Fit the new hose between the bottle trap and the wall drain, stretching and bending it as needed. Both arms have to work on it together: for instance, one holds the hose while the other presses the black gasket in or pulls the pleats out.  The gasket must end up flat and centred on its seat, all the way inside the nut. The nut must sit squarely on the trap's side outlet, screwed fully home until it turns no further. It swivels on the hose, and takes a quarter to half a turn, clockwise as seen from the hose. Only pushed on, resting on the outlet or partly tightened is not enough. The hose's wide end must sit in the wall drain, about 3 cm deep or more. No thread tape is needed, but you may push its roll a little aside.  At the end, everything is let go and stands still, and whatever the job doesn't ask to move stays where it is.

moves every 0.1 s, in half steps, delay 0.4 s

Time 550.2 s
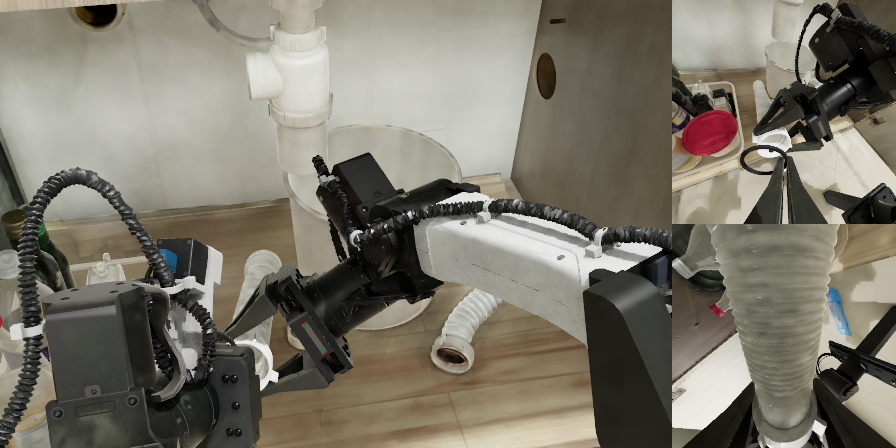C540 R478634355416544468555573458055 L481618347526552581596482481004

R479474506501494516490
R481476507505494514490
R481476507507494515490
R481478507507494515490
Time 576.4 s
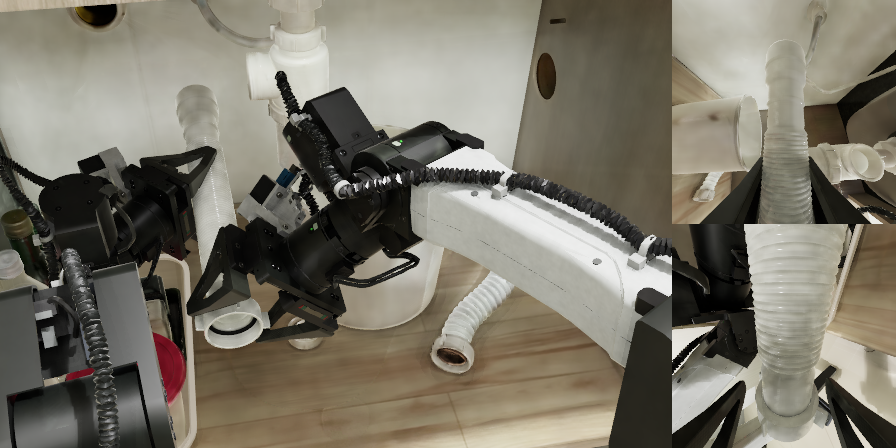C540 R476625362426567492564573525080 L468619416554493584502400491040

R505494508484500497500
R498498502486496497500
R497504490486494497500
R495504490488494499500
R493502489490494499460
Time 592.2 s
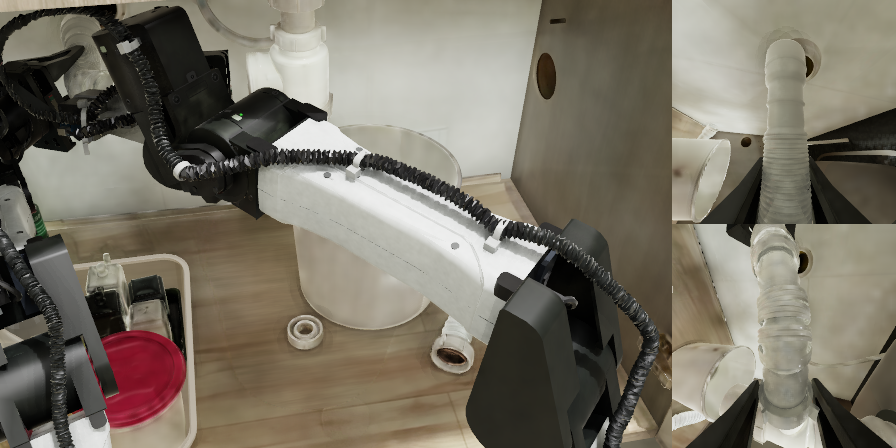C540 R469592409490528596496404528052 L430602442548489587476403500041

R506488474505502508490 L529482508496496496490
R503486480505500508490 L525490510496496496490
R499482484505500510490 L519496509494494496490
R495472488507500515490 L515502511492494493490
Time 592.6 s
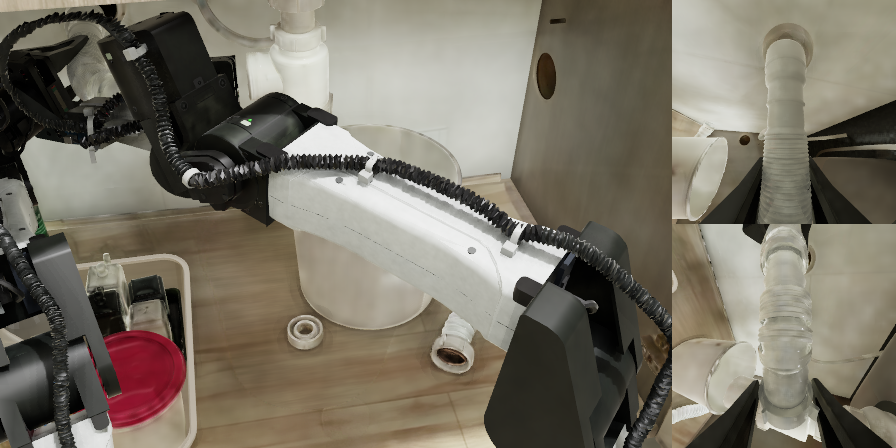C540 R471592406491529595494404528052 L433598442549487586478403498041

R495466488509500517490 L515506513492494493490
R493464489509500519490 L515510513492496493490
R493462489511498519490 L513514515490496493490
R493464491509498519490 L511516515490496493490
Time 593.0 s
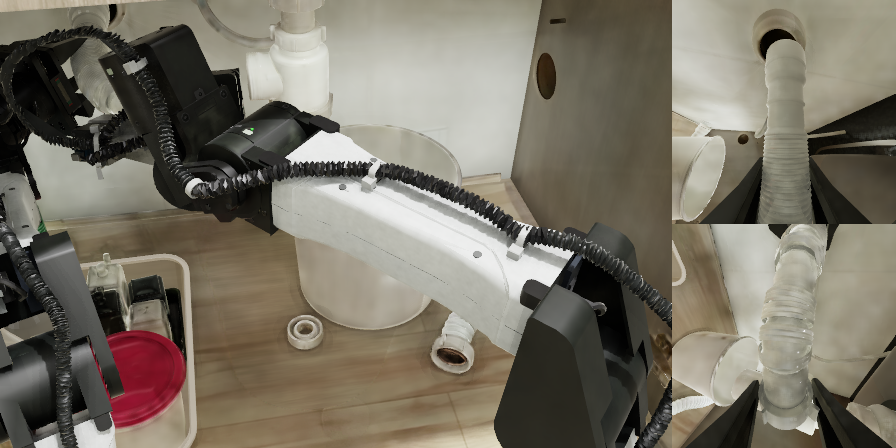C540 R473595405493531595490405530052 L434596441549486586479402497041

R491464491509498519490 L507516513490496493490
R486466495509496519490 L501520512490496493490
R486468495507496519490 L501524510492496495490
R488472497507496517490 L499526510492498495490
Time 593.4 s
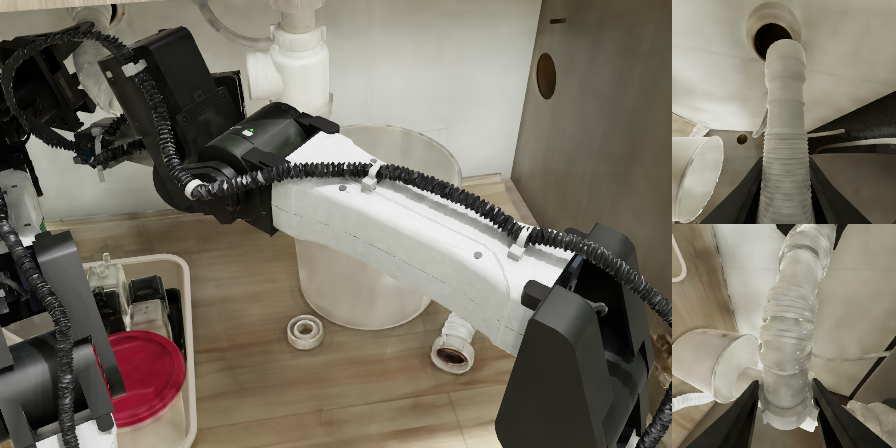C540 R474595405495531595490405530052 L436594441550486586478402497041

R488472495507496517490 L499528510492500495490
R488474497505496516490 L499528508492500495490
R488472497505496514490 L497526508492500495490
R488474497505496514490 L496526506492500495490
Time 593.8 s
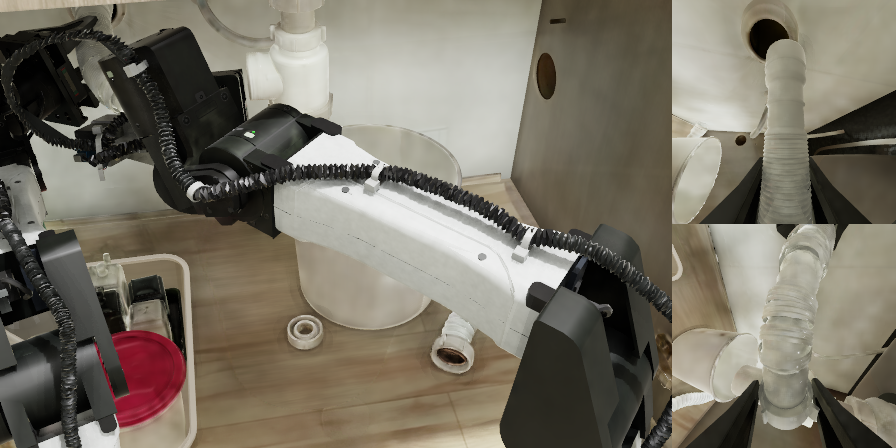C540 R474594404495530595491405529052 L436593442548486587479402496041

R488474497505496514490 L496524506494500496490
R490474497505496514490 L496522504
R490474499505498514490 L496516504
R494474500505498514490 L496512504
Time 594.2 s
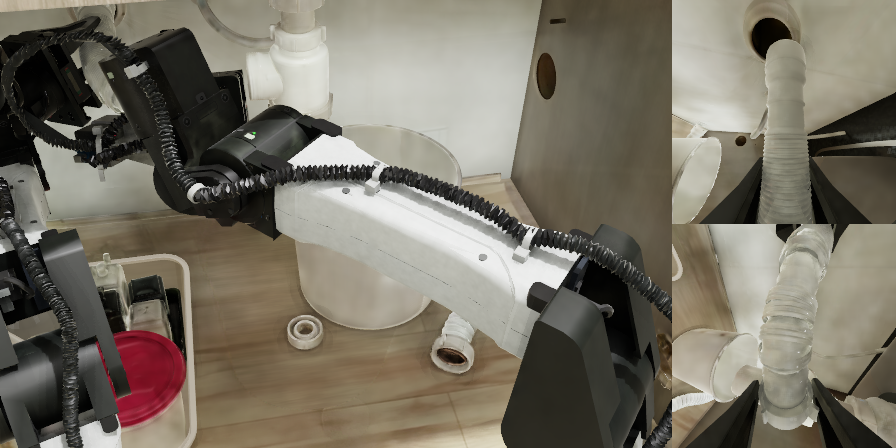C540 R474594404495529595491405529052 L437594442548487587478402497041

R494474500505498514490 L496508504
R494474500505498512490 L496508504
R494476500505498512490 L496508502
R496480500503498510490 L498508502
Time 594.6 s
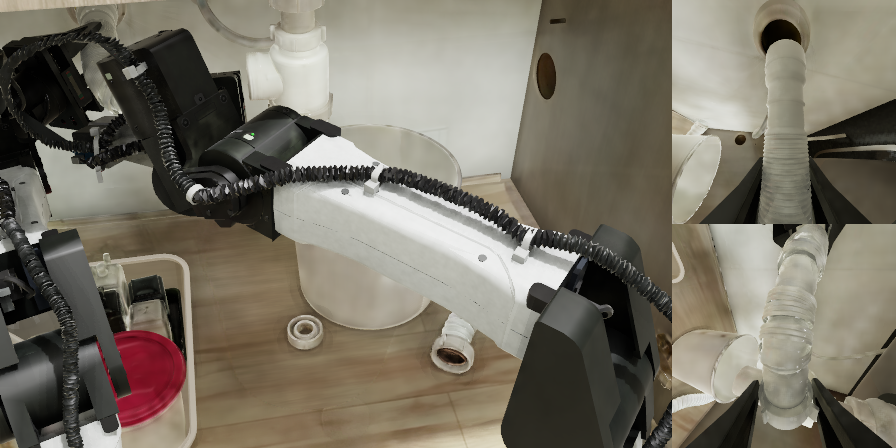C540 R473594404494530595491405529052 L437595442548488587476403500041

R496482498503498508490 L498508502
R498486498502498506490 L498508502
R498490500 L500508502
R498494500 L500508502
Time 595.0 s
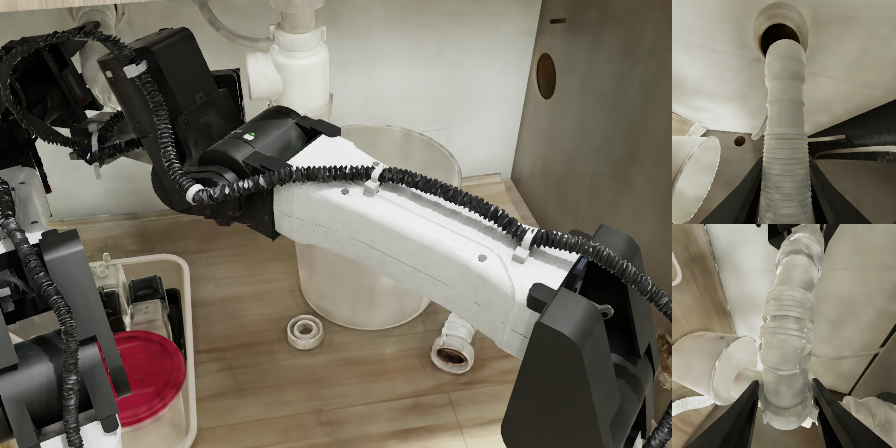C540 R473593404494528596494404528052 L436595442546487588475403499041

R498492500 L500508502
R500494500 L500508502
R500496500 L500508502
L502508502
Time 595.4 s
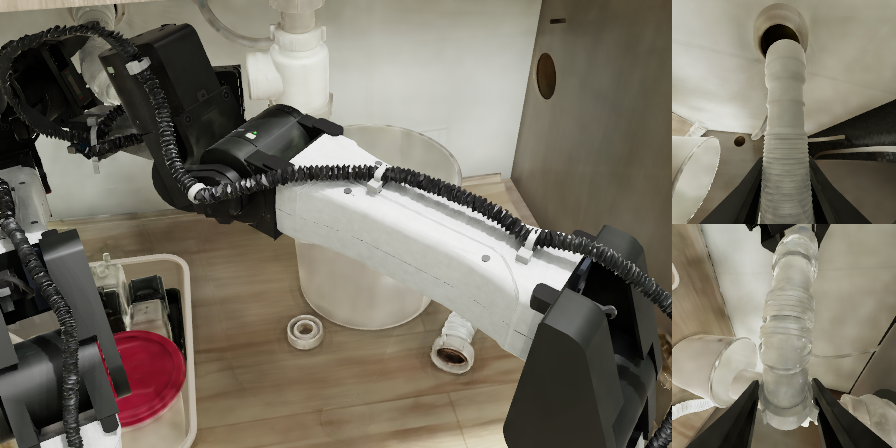C540 R472592404493527596495404527052 L436595442546487588475403499041

L502506502
L502506502
R500502502 L500510504
R498502504 L498512506
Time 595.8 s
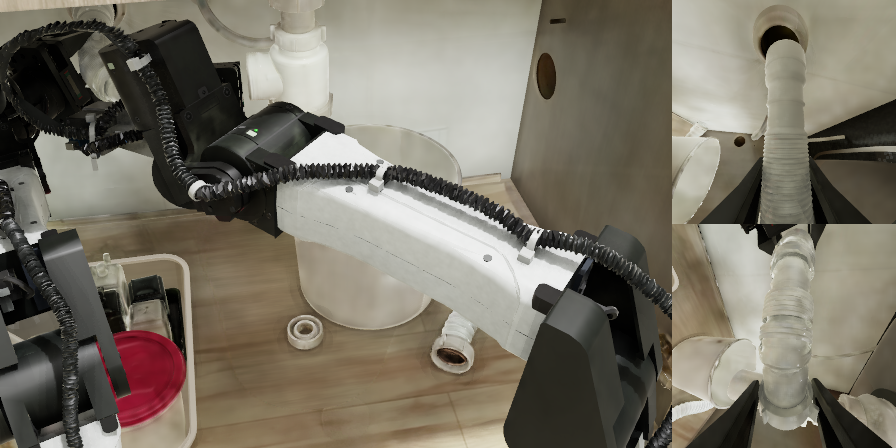C540 R472591404492527596496404527052 L436595442546487588475403499040

R496504504 L496514506
R496508506 L495518508
R495514508 L495516508
R498514506 L495516508
R499514508 L496514506
R499516508 L496510506
R501514508500504496490 L496510506
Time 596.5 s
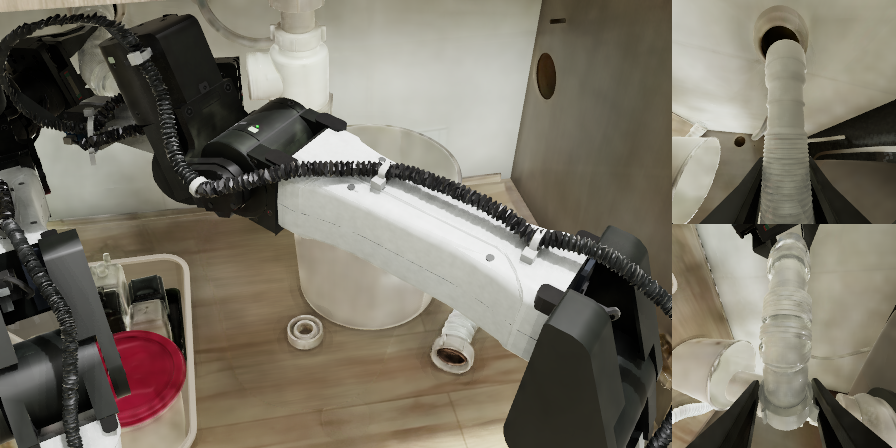C540 R472590404490527596497404526052 L436596442546488588475403499040

R501514508500504496490 L496510506
R501516508500504496490 L496508506
R501514508500506496490 L496504504
R503514508500506496490 L494500504
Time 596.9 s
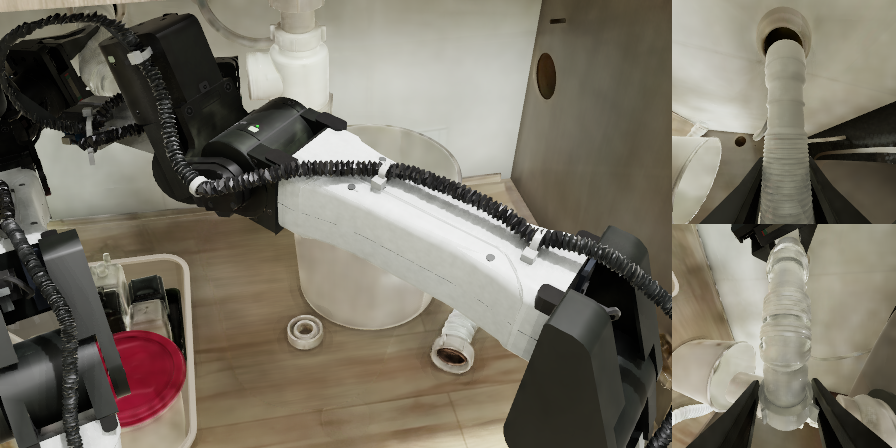C540 R471590404490527596497404526052 L436596443547488588475403499040

R504514506500506496490 L494498504
R504512506500506496490 L494496502
R506510504500506496490 L494494500
R506508504500506496490 L496492500
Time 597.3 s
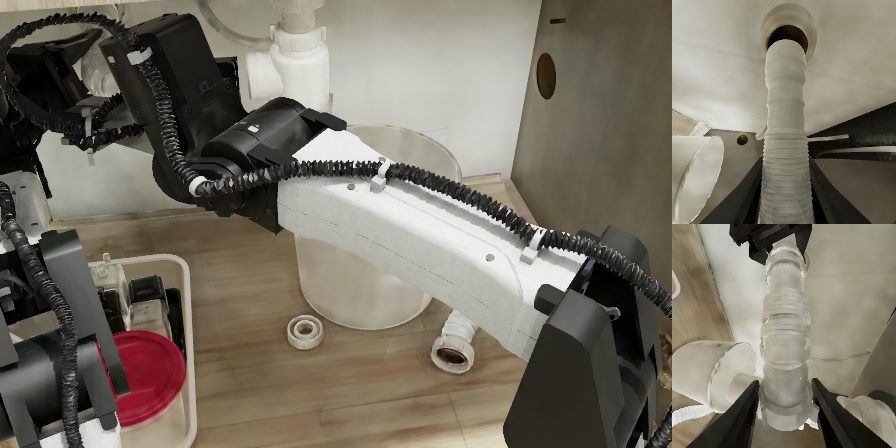C540 R471590404489527596497404527052 L436598443548488587476403500040

R506508504500506496490 L496492500
R508508505 L496492498
R508508503 L498492498
R510506503 L500492498
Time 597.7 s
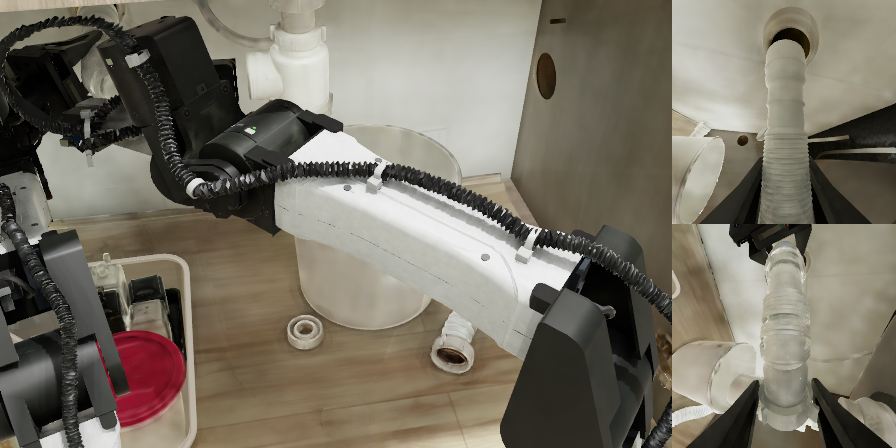C540 R470590404489527596497404526052 L436599443548488587476403500040

R508506503 L500494498
R508508503 L500494498
R508508503 L500494498
R508508503 L500494498
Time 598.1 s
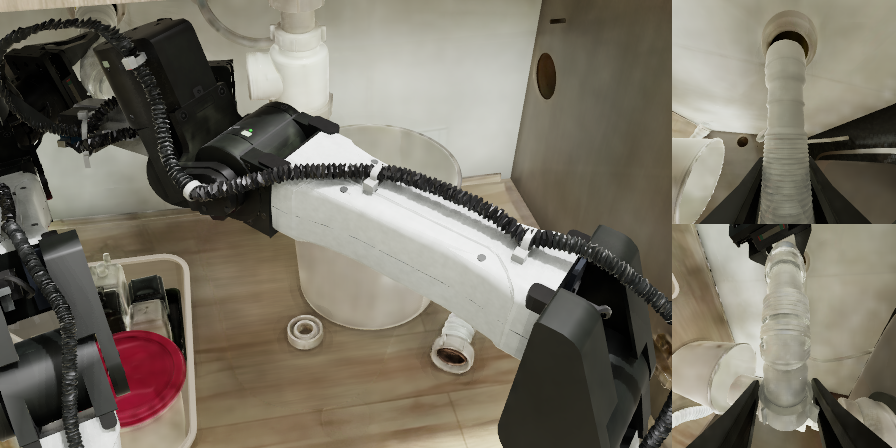C540 R470590404490526596498403526052 L436598444547488587476403499040

R506506502 L500494498
R506506502 L500494498
R506506502 L500494498
R506506502 L500494498
R506506502 L498494498
R506506502 L498494498
R506506502 L498494498
R504506502 L498494498
R504506502 L498494498
R504506502 L498496498
R504506502 L498496498
R504506502 L498496498
R504506500 L498496498
R502506500 L498496498
R502506500 L498496498
R502504500 L498496498
R502506500 L498496498
R502504500 L500496498
R502504500 L500496498
R500504502 L498494500
R498504502 L496492502
R498504504 L496490504
R496506506 L496490506
R496512506 L496498506
R494518506496496496490 L496508506
R494522504494496494490 L496516506
R494522504494496494490 L496516506
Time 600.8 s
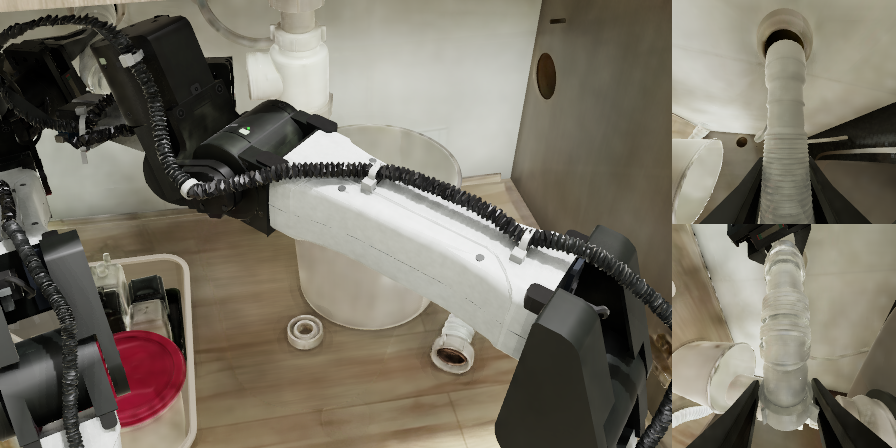C540 R470589404491525596499403525052 L435596444547487587477403498040

R496520504494496494490 L496514506
R496520504494496494490 L498514504
R496516502494496494490 L498510502
R498514500496496494490 L498506500
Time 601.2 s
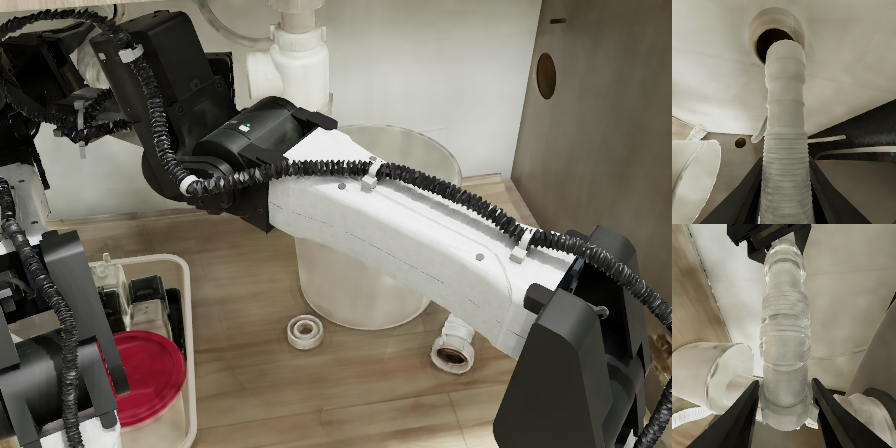C540 R470588405491524597500403524052 L435595444547487587477403498041

R498512500496496496490 L498504500
R498510500496496496490
R500510500496496496490
R500510498496496496490
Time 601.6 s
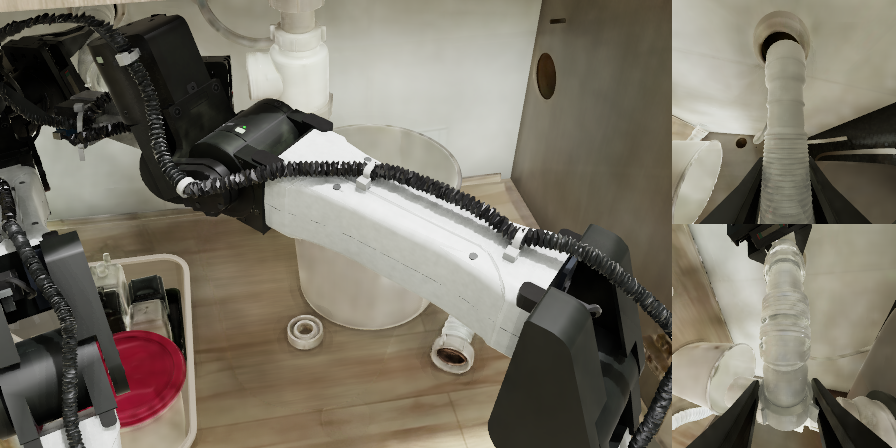C540 R470589405491525596499403525052 L435596445547487587477403499041

R500508498496498496490
R500508498
R500506496
R500506496
R500506496
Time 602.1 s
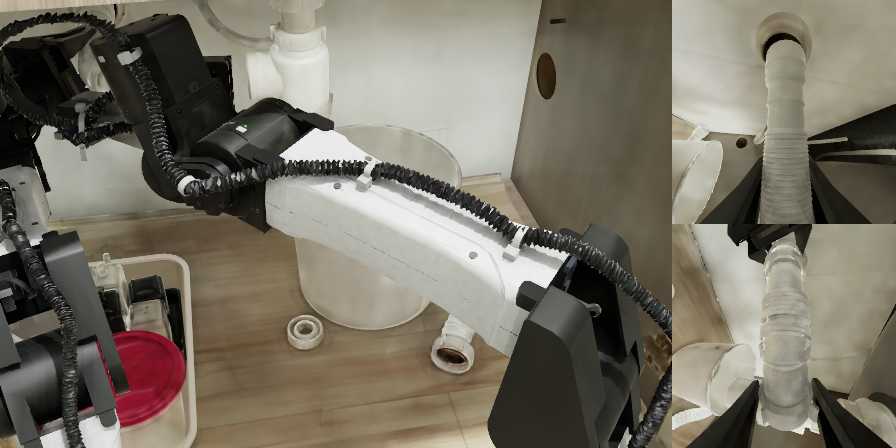C540 R470590405491525596499403525052 L435597445547488587476403499041

R500506498
R500504498
R500504498
hold
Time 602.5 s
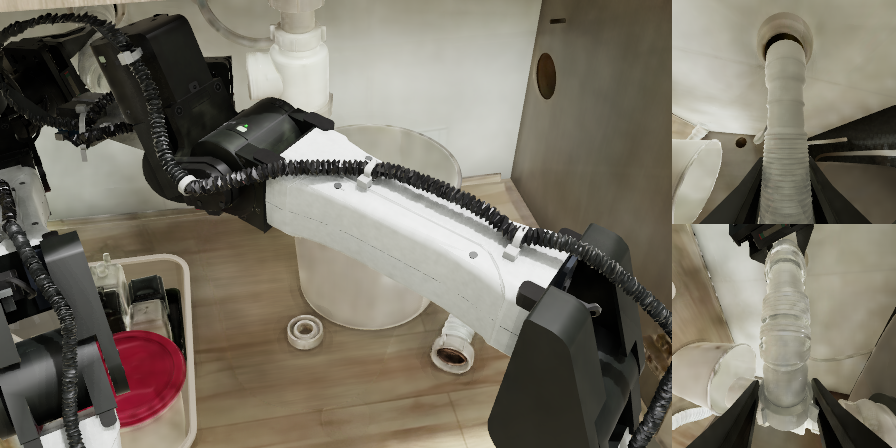C540 R470590405491526596499403526052 L435597445547488587476403499041

hold
hold
R500502504 L504498504
R501500508 L503498510
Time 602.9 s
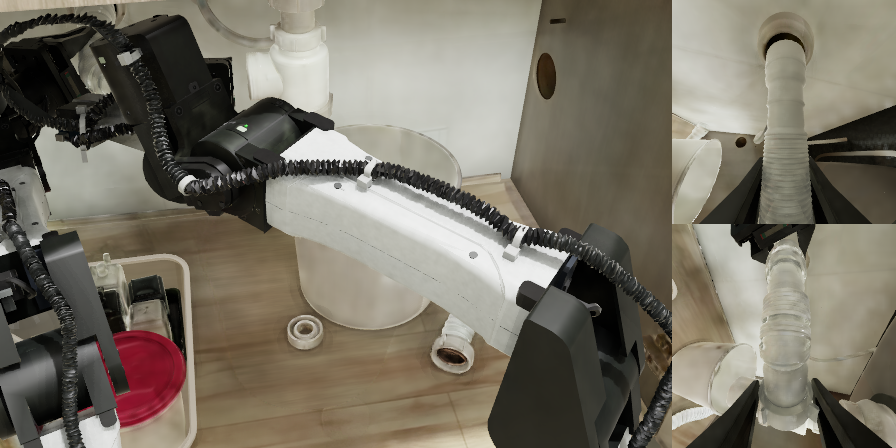C540 R470591405491527596499404527052 L435597445547488587475403500041

R501500514 L503498514
R501502518 L501502518
R500502520 L502506520
R500504522 L502508524
R500504526 L506508529
R502506530 L507508535
R502506528 L509508535500492498490
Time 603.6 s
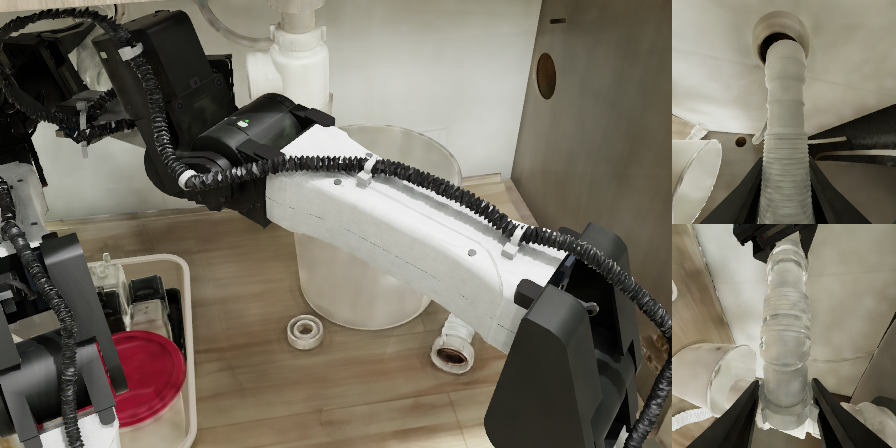C540 R469590406489527596499404527052 L434596445549488586477403499041

R504506528504504496490 L511510535500490498490
R508506527504506496490 L513510535500488496490
R508506527504506496490 L513510535500486496490
R508506527504506496490 L513510535500486496490
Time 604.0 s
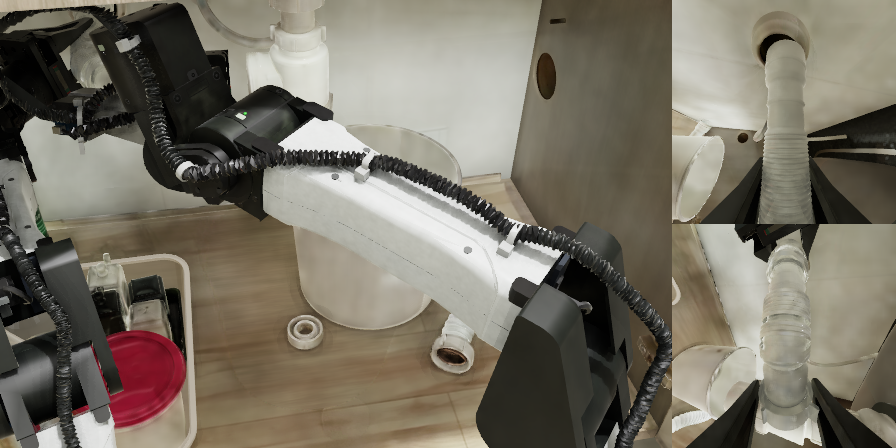C540 R468590407487528595499404528052 L433596445553489584478403501041

R508506525504506496490 L515510535500486496490
R508506525504506496490 L513510535500486496490
R508506523504506498490 L513510535500486496490
R508506523504506498490 L513510535500486496490
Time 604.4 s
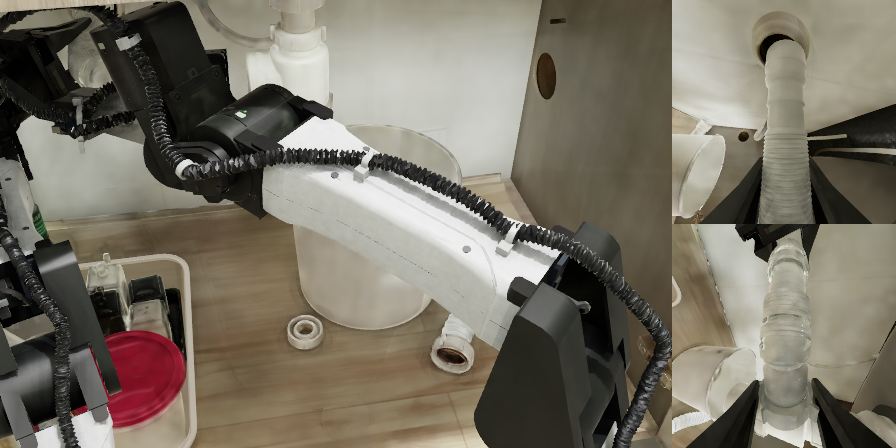C540 R468590407487528595498404528052 L433596445553489584478403501041

R508506523504506498490 L513510535500486496490
R508506523504506498490 L513510535500486496490
R506506523504506498490 L513510535500486496490
R506506523504508498490 L513510535500486496490
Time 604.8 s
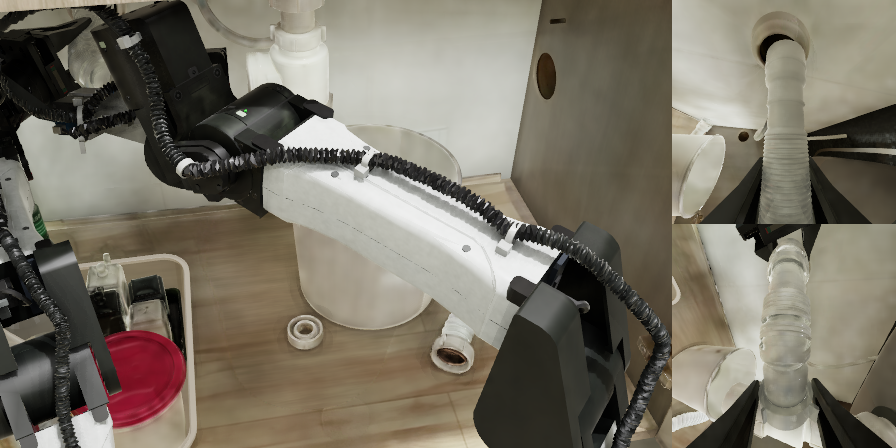C540 R468590407487528595497404528052 L433596445553489584478403501041

R506506523504508498490 L513510535500486496490
R506506521504508498490 L513510535500486496490
R508506521504508498490 L515510535500486496490
R508506521504508500490 L513510535500486496490
R508506521504508500490 L513510535500486496490
R509506519504506500490 L515510535500486496490
R509504519504506500490 L513510535500486496490
R509504519504506500490 L513510535500486496490
R509504519504506500490 L513510535500486496490
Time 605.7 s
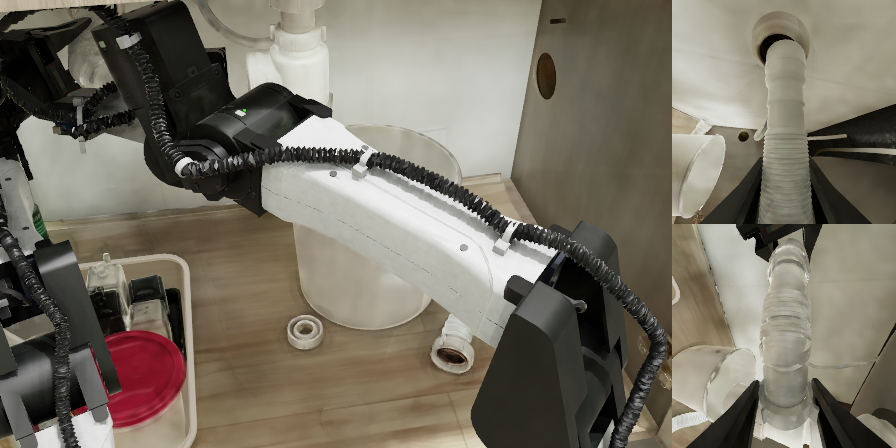C540 R468590408487529595497404528052 L433596445553489584478403501041

R509504519504506500490 L513510535500486496490
R509504519504506500490 L515510535500486496490
R509504519504506500490 L513510535500486496490
R509504517504506500490 L513510535500486496490
R509504517504508500490 L513510535500486496490
R509504517504506500490 L513510535500486496490
R509504517504506500490 L513510535500486496490
R509504517504506500490 L513510535500486496490
R509504517504506500490 L513510535500486496490
R511504511504506500490 L518512529504480496490
R512504507504506500490 L522514526508476499490
R514504501504506502490 L524516522512472499490
R513494493506506504490 L527514518510468497490
R509484485507504509490 L523512516508472497490
R504472476507502511490 L521504516506476498490
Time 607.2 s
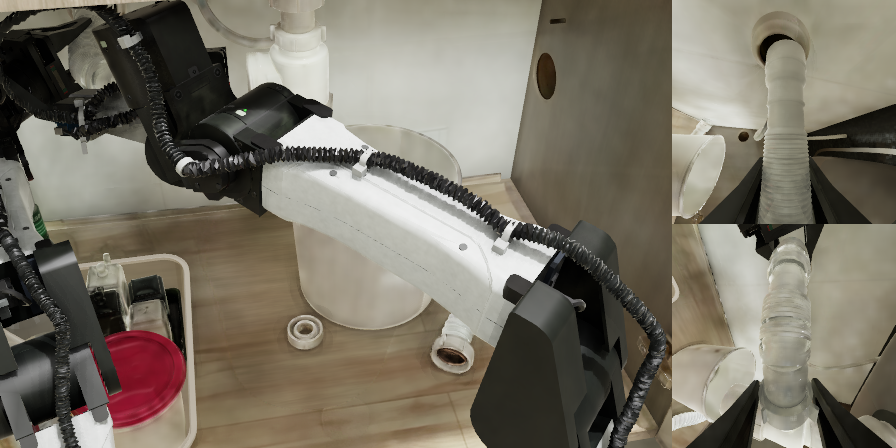C540 R468591408488529595494404529052 L433596445553488584478402499041

R498462474509500515490 L515498513504480498490
R498458476509498515490 L515500513502482498490
R500458480509498515490 L515500515502484498490
R498458480509498517490 L519500517502484498490
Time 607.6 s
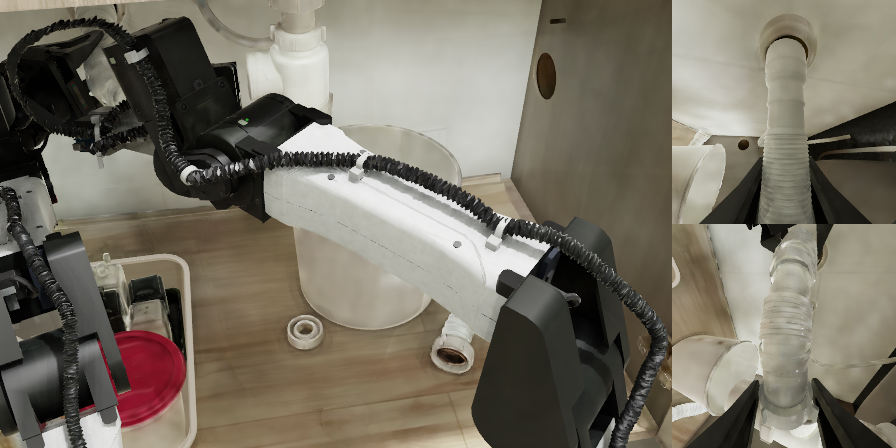C540 R471596410493531595491405531052 L435600446547484587478403494041

R496456480509498517490 L521498518502486498490
R496456480509498517490 L523498520502486498490
R496456480509498517490 L523498520502486498490
R494456479509496517490 L519500515500486498490
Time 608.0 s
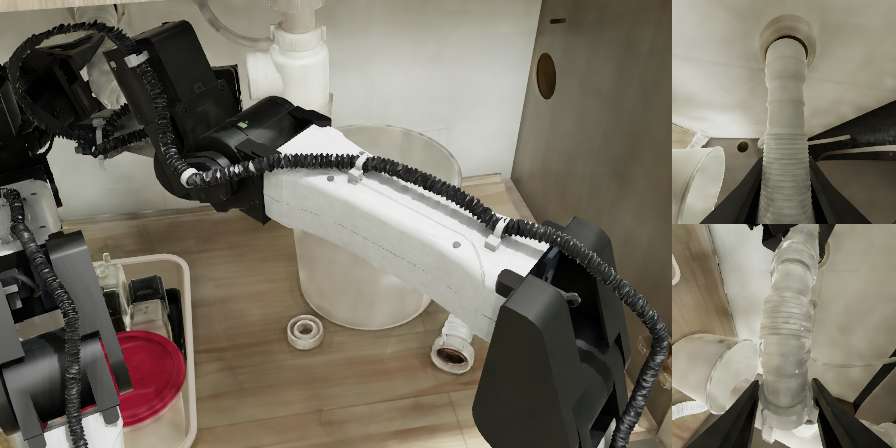C540 R472596410493531595491405531052 L436600446546484587478403493041

R490456477509496517490 L513502511500488500490
R490458477509496515490 L513502511500490500490
R490458477509494515490 L513502509498490500490
R490458477507494515490 L513502509498490500490
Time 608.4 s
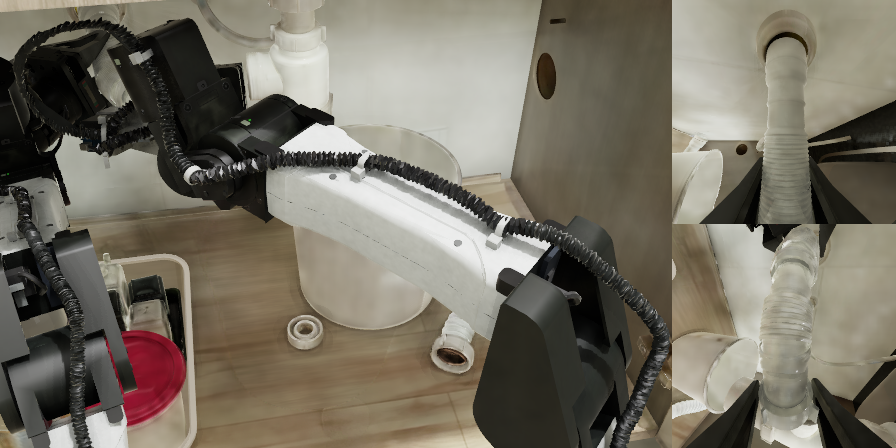C540 R473596411495531595491405531052 L437600448544483588478403492041

R494458479507494515490 L511502509498490498490
R491460481505494512490 L509502509498492498490
R489462481505494514490 L508504507
R489464485505494512490 L506506506
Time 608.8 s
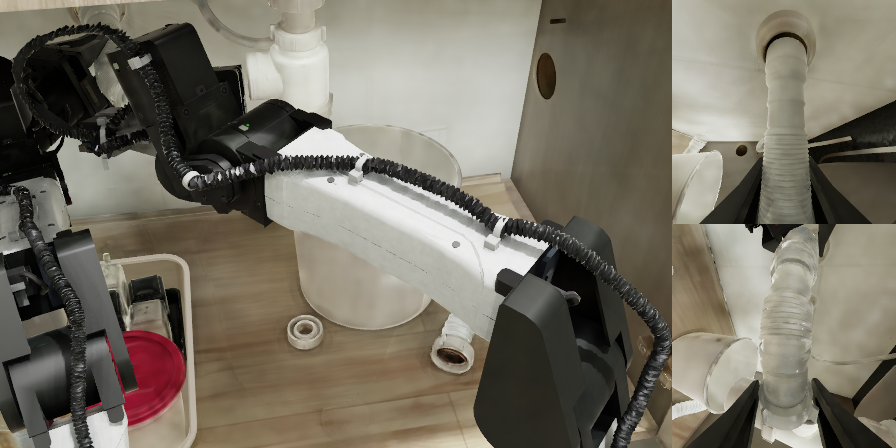C540 R473596411496530595492405529052 L437600448543483589479403491041

R491470491505496512490 L504508504
R496474500503498512490 L502508504
R500480506503500510490 L500508502
R502480506503500510490 L500508502
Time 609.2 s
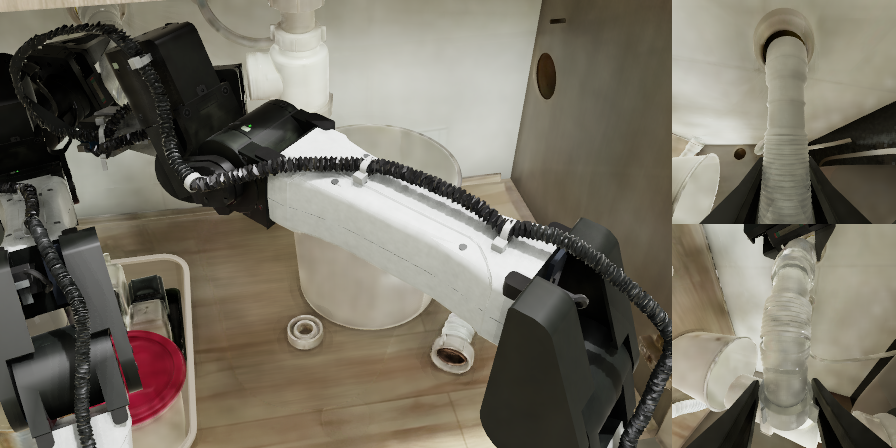C540 R472595408494529596492405529052 L438599448540482590478403491041

R502480506503500510490 L500508502
R502482506503500510490 L500508502
R502482506503502510490 L500506500
R502484506503502508490 L500506500
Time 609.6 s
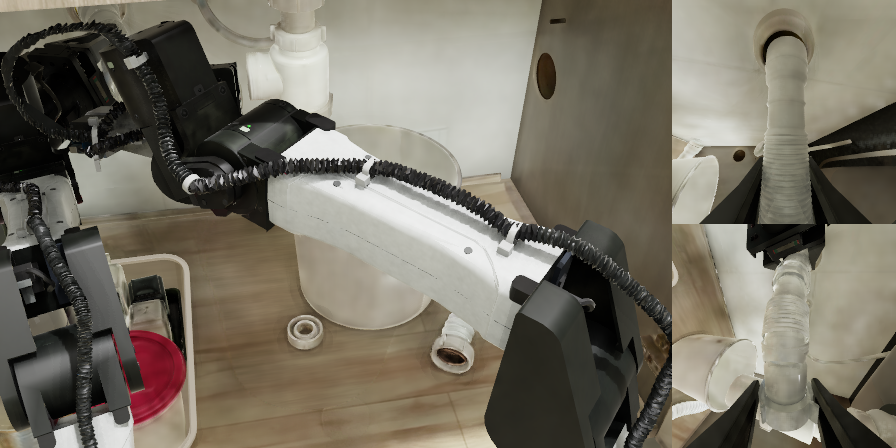C540 R471594407493529595492404528052 L438599449539482590478403490041

R502486506504502506490 L500506500
R504494506 L500506500
R504494506 L500506500
R504494504 L500506500
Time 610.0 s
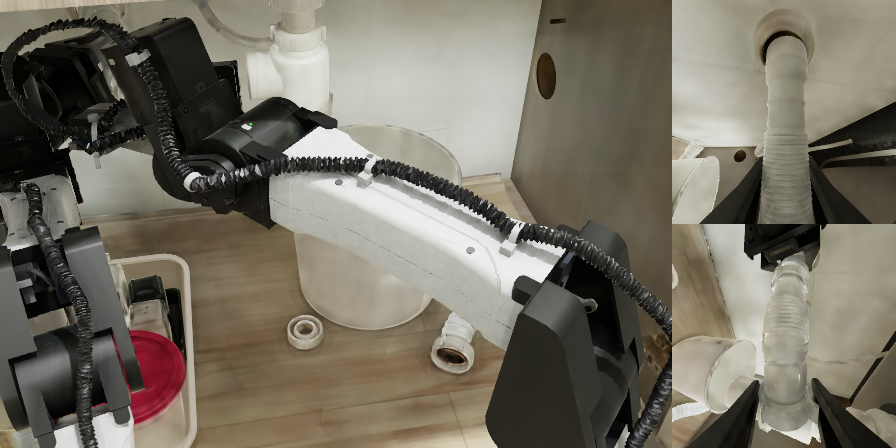C540 R471592407491528595494404528052 L438599449539482590479403490041

R504494504 L500504500
R502494504 L500504500
R502494504 L500504500
R502494504 L500504500
R502494504
R502494504
R502494504
R502494504
R502496502
hold
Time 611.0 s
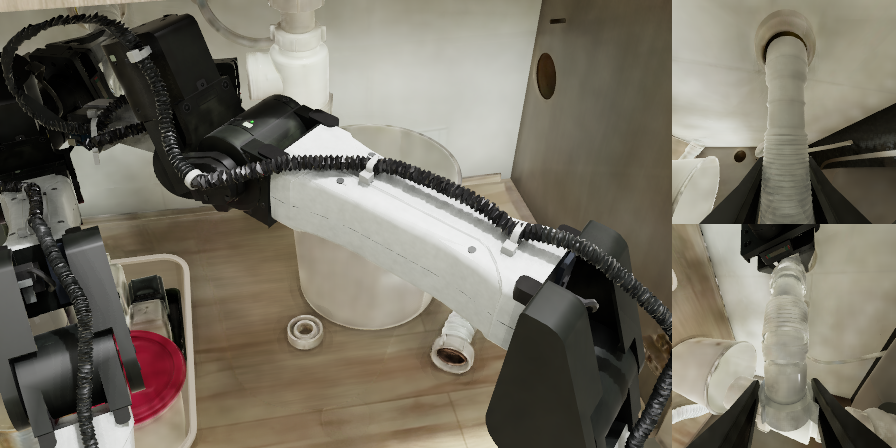C540 R471592408491528595495404528052 L438599449539483591479403491041

hold
R504504502
R504504502
R502504502
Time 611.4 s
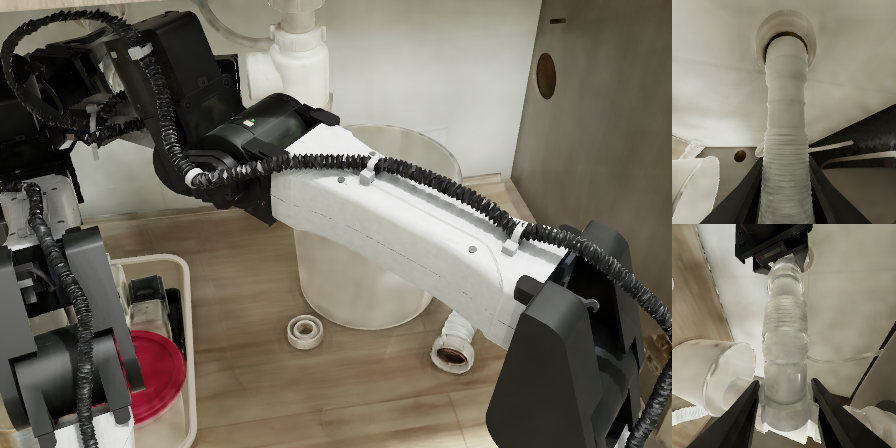C540 R471591408491527596496404527052 L438599449539483591478403491041

R502504500
R502504500
R502504500
R500504506 L498500504500502500490
R497506510 L495500510500504500490
R495506516 L493498516500506500490
R493508519 L489502519498508500490
R492512523 L484504523498506502490
R494516526498504494490 L478504524500504502490
R497520520496504494490 L477506518
R495524520497504492490 L473504518
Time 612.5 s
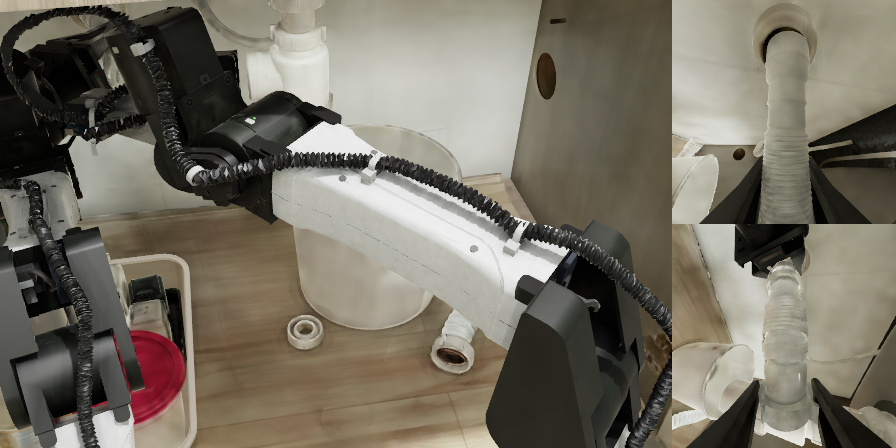C540 R470590408489526596498404526052 L439598450543483589477403492041

R493526519497502492490 L468504524502490500490
R493530519495502490490 L466504526502490500490
R493532517495502490490 L464506529502486498490
R495536516495502490490 L459506533504482498490
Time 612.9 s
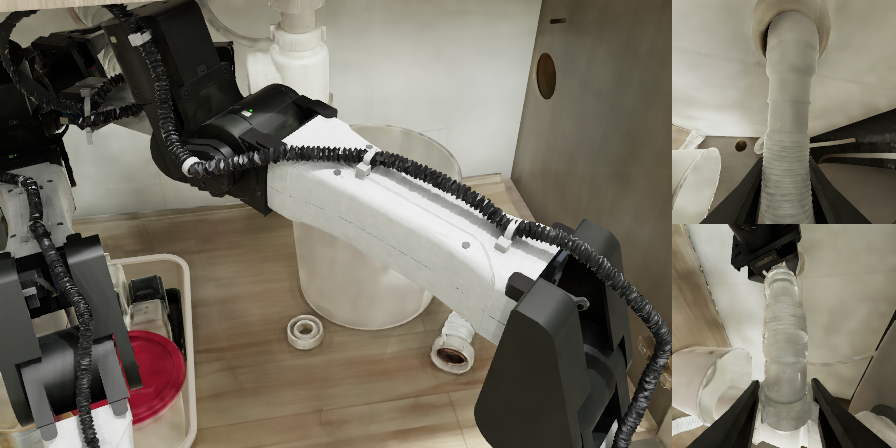C540 R469588410488525596500403525052 L440598452549484586477403495041

R495538516493502487490 L457506535504478498490
R495540514493502487490 L455506533504474498490
R495540514493502487490 L455506533504470496490
R495542512493502487490 L455506533504468496490
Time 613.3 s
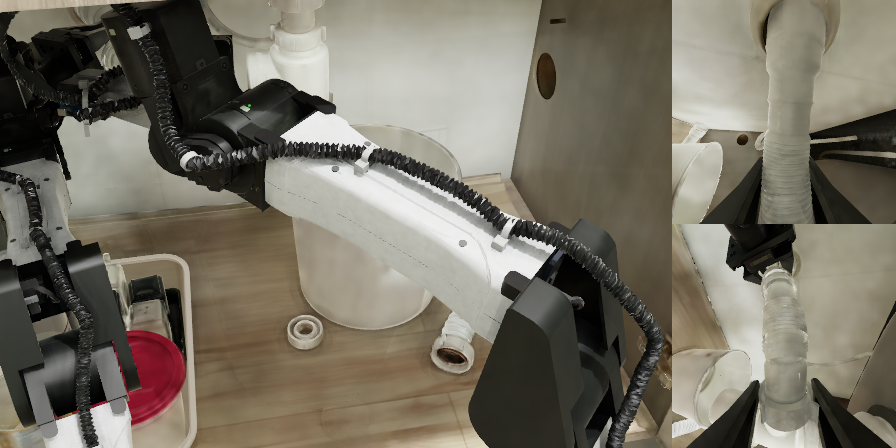C540 R469587411488524596501403524052 L441598452555486582478403498041

R497542510493502487490 L453506533506468496490
R497544510493502487490 L453506533506468496490
R497544510493502487490 L453506533504468496490
R497542508493502487490 L453506533506468496490
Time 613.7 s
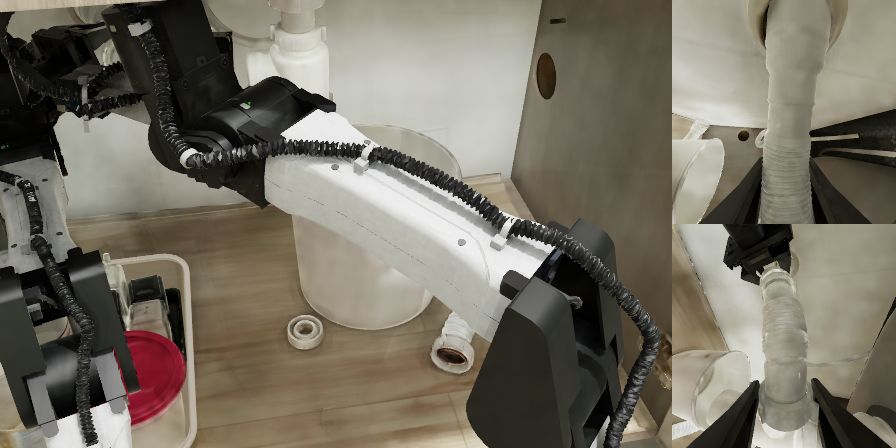C540 R469586411488523597502403524052 L441598453558486581478402499040

R497542508493500487490 L455506533504468496490
R497540508493500487490 L453506533504468496490
R500540506493500487490 L453506533504468496490
R500540506493500487490 L455506533504468496490
R500540506493500487490 L454506531504468496490
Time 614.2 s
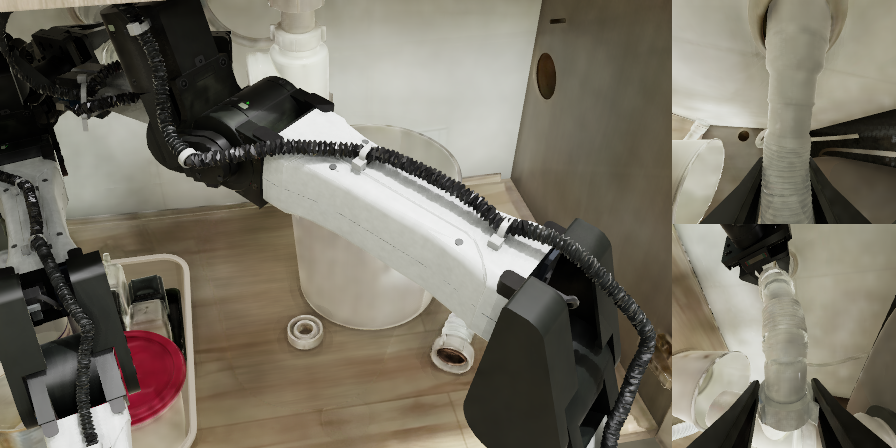C540 R468586412488523597502403523052 L441598453558486581478402499040

R498540506493500487490 L454506531504468496490
R500538506493500487490 L453506533504468496490
R500538506493500487490 L454506531504468496490
R500538504491500487490 L454506531504468496490
R500538504493500487490 L454506531504468496490
R500538504493500487490 L454506531504468496490
R500538504491500487490 L454506531504468496490
R500538504491500487490 L454506531504468496490
R500536504493500487490 L454506531504468496490
R500536502493500487490 L454504531504468496490
R500536502493500487490 L454506531504468496490
R502536502493500487490 L454506531504468496490
R502536502491500487490 L454504531504468496490
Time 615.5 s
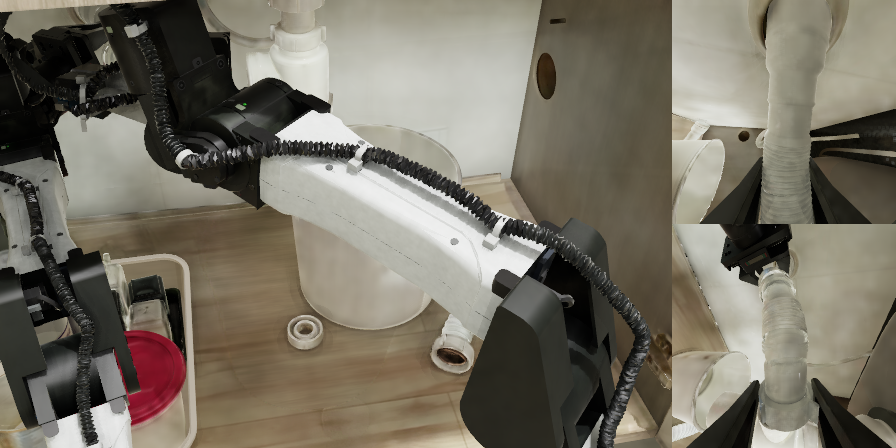C540 R468587412489523597502403523052 L441598453558486581478402499040

R502536502493500487490 L454506531504468496490
R500534502493500487490 L454504531504468496490
R500534502493500487490 L454506531504468496490
R502534502493500487490 L454504531504468496490
R502534502493498487490 L454504531504468496490
R502534502493498487490 L454504531504468496490
R502534502493498487490 L454504531504468496490
R502532500493498487490 L454504531504468496490
R502532500491498487490 L454504531504468494490
R502532500491498487490 L454504531504468494490
R502532500491498487490 L454504531504468494490
R502530500493498487490 L454504531504468494490
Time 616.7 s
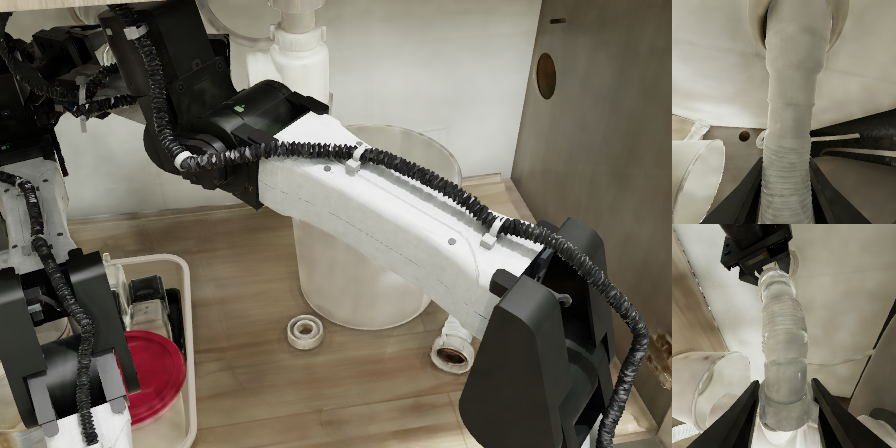C540 R468587412489523597503403523052 L441598453558486581479402498040

R502530500493498487490 L454504531504468494490
R502530500493500487490 L454504531504468494490
R502530500493500487490 L454504531504468494490
R500500500500500500490 L500500500500500500490
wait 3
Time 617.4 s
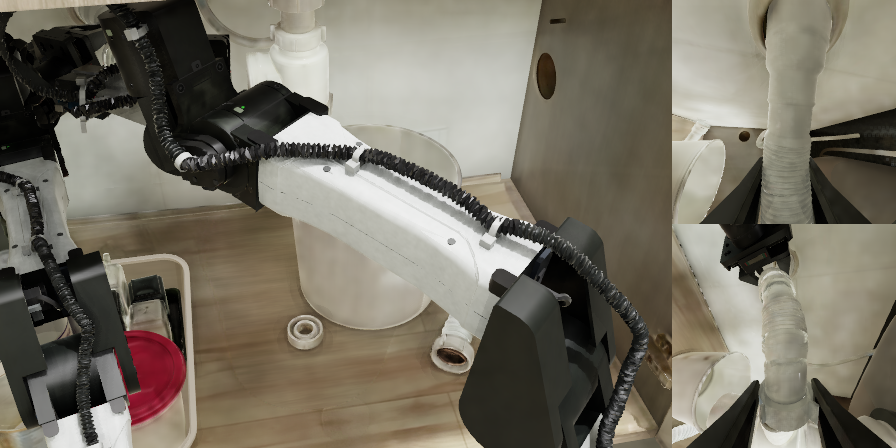C540 R468587412489523597503403523052 L441599453558486581479402498040

R500502500 L488500501500494498490
R500506500498500498490 L482500499502492498490
R500508500 L476502494502490496490
R502506500498500496490 L468502494500486494490
R502506498498500496490 L463498491499484492490
R502504498498498494490 L455496491497484492490
R502504498498498494490 L449494490495482492490
R502504498496498494490 L447494490493480489490
R504504498496500494490 L447492490491480489490
